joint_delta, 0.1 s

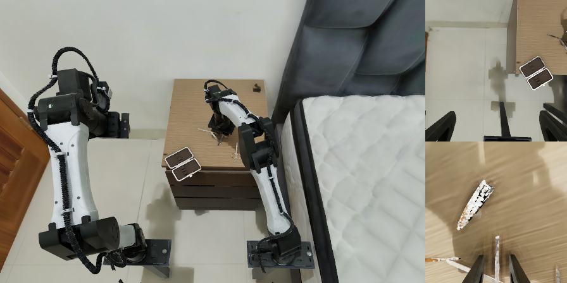R joints 23 143 123 -65 5 44, 470 -49 495, 12 -5 -99, -36 -93 0, 28. L joints 14 76 98 -84 5 11, 270 280 793, 47 2 -88, 3 -100 0, 94. Camera -157 -20 1374, 56 1 -83, 2 -100 0

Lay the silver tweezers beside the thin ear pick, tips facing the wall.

R500503501496501500497
